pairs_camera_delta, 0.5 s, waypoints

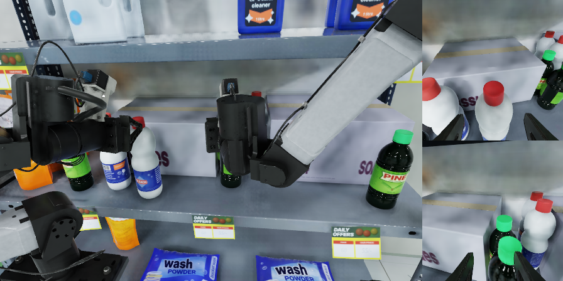R 32 -41 569, -9 -39 92, 100 -8 6, 46. L -187 -30 524, 32 -21 93, 95 11 -30, 67. Camera 410, -4 -90 -43

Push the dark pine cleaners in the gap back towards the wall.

R: position x=+5 y=+78 z=+1 rotation rx=-4.0 ry=+4.8 rz=+2.2 grip=-1 | L: position x=+0 y=+1 z=+0 rotation rx=+0.0 ry=-0.1 rz=+0.1 grip=+1
